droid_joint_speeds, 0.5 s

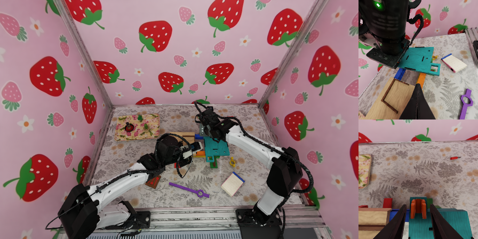R joints 37 101 86 -43 23 32, 393 -90 190, 63 -1 -78, -3 -100 -1, 47. L joints -46 72 47 -1 15 27, 244 -9 225, 41 -81 -42, -90 -30 -30, 0. Camera -107 71 893, 63 -1 -78, -2 -100 0

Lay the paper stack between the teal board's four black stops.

[0.01, -0.01, 0.01, -0.02, 0.00, 0.01, 0.49, 0.00, 0.00, 0.00, 0.00, 0.00, 0.00, 1.00]
